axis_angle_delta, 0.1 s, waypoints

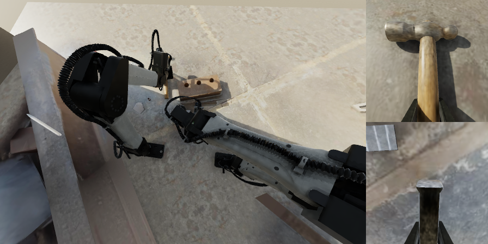R 135 -20 41, 13 -2 -99, 5 -100 2, 21. L 470 204 13, 70 17 -69, 22 -97 -1, 24. Camera 57 1 565, 20 9 -98, 13 -99 -6

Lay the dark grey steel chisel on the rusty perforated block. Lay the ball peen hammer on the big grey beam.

right position: 1.5 0.0 5.1; rotation: 0.19 -0.23 0.95 4.4; gripper: 0.0
left position: 0.6 0.0 2.0; rotation: -0.10 -0.99 -0.05 0.1; gripper: 0.0
